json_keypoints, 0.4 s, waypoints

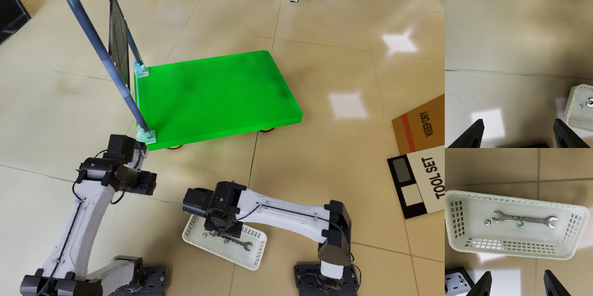R 123 19 165, 7 -3 -100, -27 -96 1, 56. L 249 279 212, 32 -6 -94, -17 -99 1, 74. Camera -98 38 931, 56 -2 -83, -2 -100 1
{"right": {"points": [115.5, 23.1, 284.2, 133.4, 55.7, 164.0, 113.3, -17.5, 165.1]}, "left": {"points": [210.3, 287.2, 325.8, 240.8, 233.3, 212.9, 256.9, 325.6, 212.1]}}

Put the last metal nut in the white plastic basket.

{"right": {"points": [116.4, 24.8, 285.4, 134.9, 58.4, 165.3, 114.5, -15.9, 166.1]}, "left": {"points": [210.1, 287.2, 325.8, 240.6, 233.2, 212.8, 256.7, 325.7, 211.9]}}
